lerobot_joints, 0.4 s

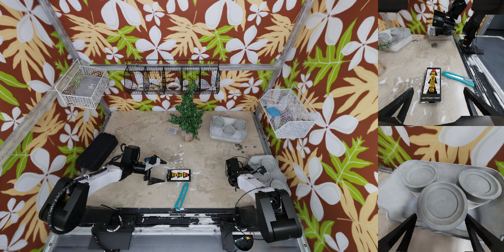R joints 7 72 22 -26 59 74, 197 -422 65, 23 -83 -51, -96 -27 0, 89. L joints -18 79 31 -3 63 46, 215 76 125, -1 -93 -36, -100 1 1, 91. Camera -119 -57 906, 63 0 -78, -1 -100 0
{"right_j1.pos": 7.0, "right_j2.pos": 71.8, "right_j3.pos": 21.5, "right_j4.pos": -25.5, "right_j5.pos": 58.5, "right_j6.pos": 74.4, "right_grip.pos": 98, "left_j1.pos": -17.5, "left_j2.pos": 79.3, "left_j3.pos": 31.5, "left_j4.pos": -2.7, "left_j5.pos": 62.9, "left_j6.pos": 45.8, "left_grip.pos": 100}

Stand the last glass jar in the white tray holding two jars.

{"right_j1.pos": 19.9, "right_j2.pos": 63.7, "right_j3.pos": 32.1, "right_j4.pos": -60.0, "right_j5.pos": 61.3, "right_j6.pos": 91.3, "right_grip.pos": 98, "left_j1.pos": -17.5, "left_j2.pos": 79.3, "left_j3.pos": 31.5, "left_j4.pos": -2.7, "left_j5.pos": 62.9, "left_j6.pos": 45.8, "left_grip.pos": 99}
